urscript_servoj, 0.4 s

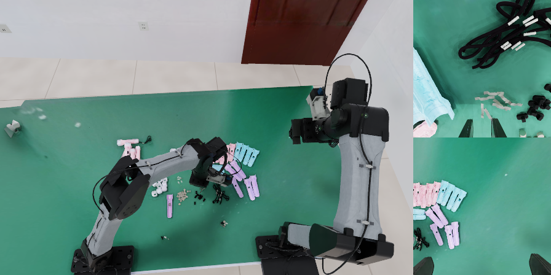R joints -14 77 98 -85 -7 -11, 270 -354 315, 45 1 -89, -1 -100 -2, 92. L joints -54 127 98 -60 0 54, 250 -36 33, 2 -2 -100, -95 31 -2, 18. Camera -85 -31 900, 52 -3 -85, -7 -100 0
servoj([-0.2409, 1.3385, 1.7110, -1.4857, -0.1246, -0.1984]) # right
rq_move(0) # right
servoj([-0.9412, 2.2082, 1.7032, -1.0415, -0.0019, 0.9461]) # left
rq_move(204) # left

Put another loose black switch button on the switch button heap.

servoj([-0.9741, 1.9436, 1.3770, -0.9320, 0.0153, 0.7227]) # left
rq_move(201) # left
